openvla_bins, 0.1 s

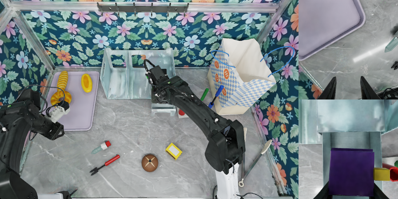R 61 -9 839, 1 9 100, 100 0 -1, 54. L -380 134 748, 5 39 92, 89 40 -23, 39. Camera 853, 1 -53 -85

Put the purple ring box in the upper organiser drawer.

129 127 130 128 128 127 118 128 128 128 128 128 128 110
